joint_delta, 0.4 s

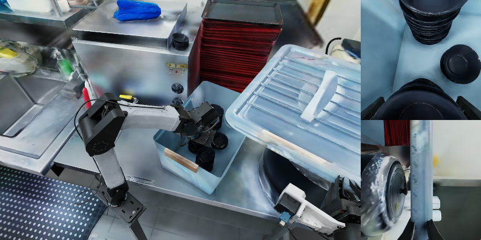R joints -55 43 59 -18 -77 -93, 225 -266 425, 93 36 -1, 0 1 100, 15. L joints -24 92 61 -31 -19 -31, 371 130 103, 53 13 -84, 21 -98 -2, 94. Camera -94 -139 784, 53 41 -74, 61 -79 0

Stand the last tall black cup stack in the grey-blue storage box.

R500500500500500500485 L494473533446504490501
